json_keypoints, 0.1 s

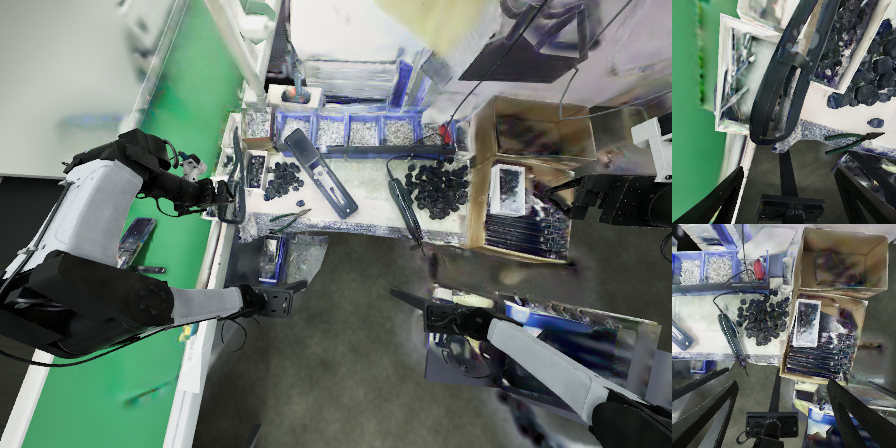R 280 -352 321, 49 1 -87, 1 -100 0, 95. L 279 435 126, 7 -8 -99, 31 -95 10, 94. Camera 122 55 642, 23 5 -97, 8 -100 -3
{"right": {"points": [222.2, -352.3, 425.7, 279.7, -294.4, 320.8, 281.3, -408.9, 320.9]}, "left": {"points": [270.6, 445.0, 245.6, 296.9, 380.9, 132.2, 262.0, 488.8, 120.4]}}

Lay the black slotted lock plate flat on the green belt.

{"right": {"points": [222.2, -352.3, 425.8, 279.7, -294.3, 320.9, 281.3, -408.9, 320.9]}, "left": {"points": [279.9, 418.3, 249.7, 318.3, 359.2, 136.9, 274.7, 464.4, 125.1]}}
